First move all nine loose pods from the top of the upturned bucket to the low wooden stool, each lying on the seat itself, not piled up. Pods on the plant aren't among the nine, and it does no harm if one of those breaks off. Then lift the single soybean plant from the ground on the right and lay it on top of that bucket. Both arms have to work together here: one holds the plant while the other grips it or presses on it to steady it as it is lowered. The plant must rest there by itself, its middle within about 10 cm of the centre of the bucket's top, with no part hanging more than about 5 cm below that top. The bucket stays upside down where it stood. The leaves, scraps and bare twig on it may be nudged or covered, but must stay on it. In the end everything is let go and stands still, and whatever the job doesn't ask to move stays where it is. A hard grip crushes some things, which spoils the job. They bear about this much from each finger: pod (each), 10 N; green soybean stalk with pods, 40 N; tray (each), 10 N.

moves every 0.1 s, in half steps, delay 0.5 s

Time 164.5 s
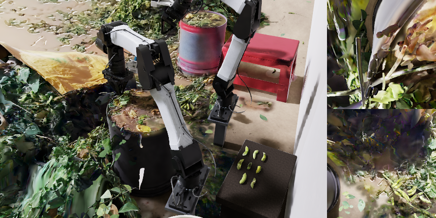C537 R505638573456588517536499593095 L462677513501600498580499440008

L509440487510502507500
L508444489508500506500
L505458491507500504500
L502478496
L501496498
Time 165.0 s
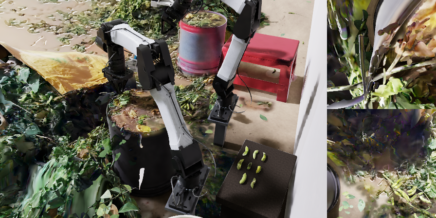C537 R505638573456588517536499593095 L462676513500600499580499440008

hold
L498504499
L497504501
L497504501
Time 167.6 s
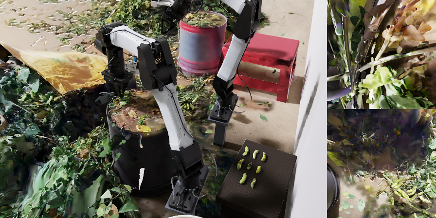C537 R505638573456588517536499593095 L462677510500600500581499441015

L498504499
hold
hold
hold
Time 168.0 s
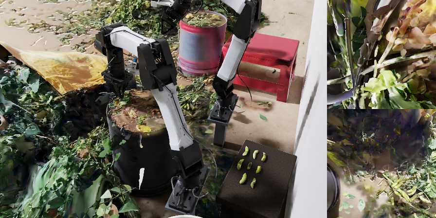C537 R505638573456588517536499593095 L461678510500600500581500441015

hold
L500504500498500499500
L500508500
L500512500497500496500
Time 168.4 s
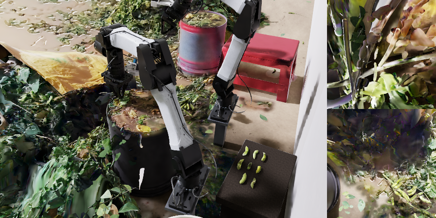C537 R505638573456588517536499593095 L461679510501600499581499441015

L500512500
L500512500
L500508500497500496500
L500508500
L502508501
L503508499
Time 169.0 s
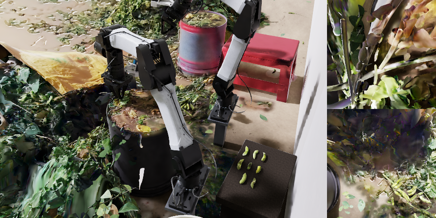C537 R505638573456588517536499593095 L461680510501600498581498441015

L503506499
L503508499
L503506499
L503506499
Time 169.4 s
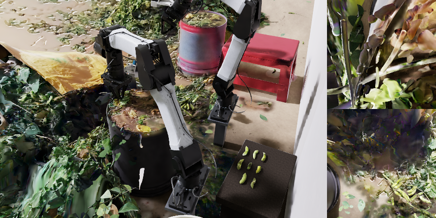C537 R505638573456588517536499593095 L461681510501600497581497441015

L502506501
L502506501
L502506501
L503506499
L502506501
L502506501
L502510501
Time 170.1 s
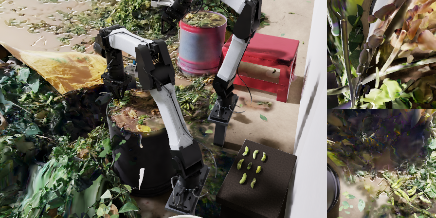C537 R505638573456588517536499593095 L461681510502600497581497441015

L500512500
L500510500
L500510500
L500510500
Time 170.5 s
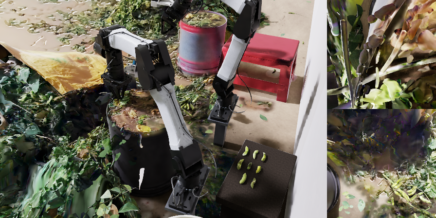C537 R505638573456588517536499593095 L461681510502600496581496441015

L500508500
L500508500
L500508500
L500508500
L500508500
L500508500
L500508500
L500508500
L500508500
L500508500
L500508500
L500508500
L500504500500500500494
L500500500500500500494
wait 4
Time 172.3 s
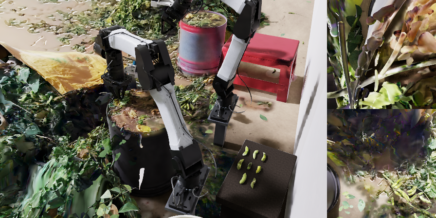C537 R505638573456588517536499593095 L461681510503600496581495441013

L499486502504500505500
L499474502506500505500
L500454500506500505500
L501432498506500505500
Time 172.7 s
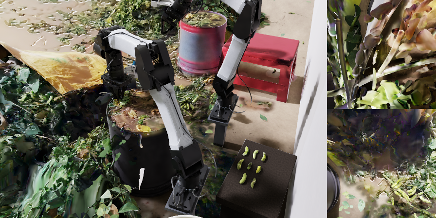C537 R505638573456588517536499593095 L461681510503600496581495441010

L502416496511500510500
L504410493514500512500
L509428487511500510500
L506432488511500510500
L506432489511500510500
L506434489511500510500
L505434491511500510500
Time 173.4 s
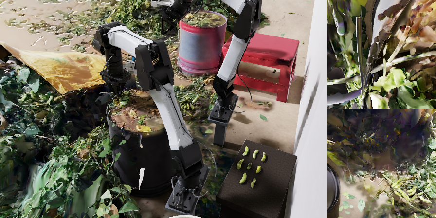C537 R505638573456588517536499593095 L460678511501600498581498441009

L505434491512500511500
L504440493511500510500
L503454495510500507500
L499478497
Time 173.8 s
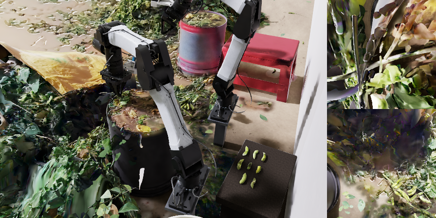C537 R505638573456588517536499593095 L461677510502600498581497441009

hold
L498510499
L497510501
L499510502
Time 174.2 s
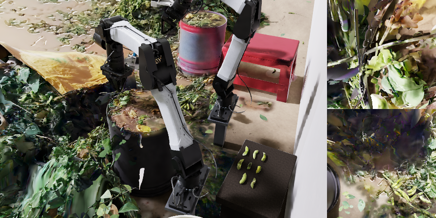C537 R505638573456588517536499593095 L461669510497600503581504441009

L499510502
L499510502
L499510502
L499508502
L499508502
L498506504
L499506502
L499504502
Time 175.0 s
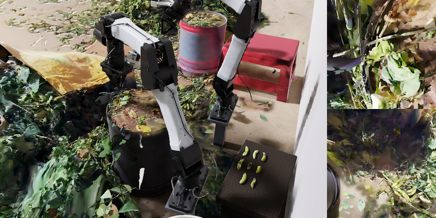C537 R505638573456588517536499593095 L461668509497600503581504441009

hold
hold
hold
hold
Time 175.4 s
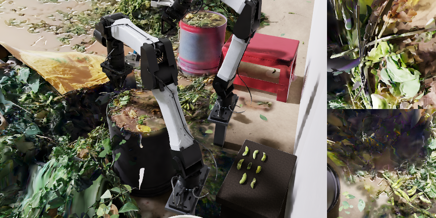C537 R505638573456588517536499593095 L461668509497600503581504441009

R516520513499510497460 L528498494
R533538524498522495460 L557494487
R554566539495542488460 L604482473500498500500
R566576550495560488471 L637456467506496505500
R566580555494574486480 L661446460511494510500
